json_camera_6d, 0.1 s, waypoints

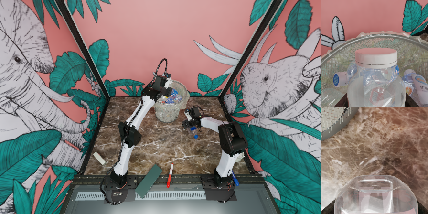R 235 144 1000, -14 24 96, 94 -26 21, 85. L 51 -133 866, 39 -25 89, 88 38 -28, 57. Camera 890, 0 -63 -78
{"right": {"position": [0.235, 0.144, 1.000], "rotation": [-0.295, -0.937, 0.189, 0.944, -0.256, 0.206], "gripper": 0.085}, "left": {"position": [0.051, -0.133, 0.866], "rotation": [0.269, -0.889, -0.369, 0.881, 0.383, -0.278], "gripper": 0.057}}

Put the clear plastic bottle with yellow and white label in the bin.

{"right": {"position": [0.233, 0.141, 1.000], "rotation": [-0.294, -0.939, 0.181, 0.943, -0.253, 0.215], "gripper": 0.085}, "left": {"position": [0.049, -0.116, 0.888], "rotation": [0.291, -0.904, -0.314, 0.881, 0.381, -0.282], "gripper": 0.051}}
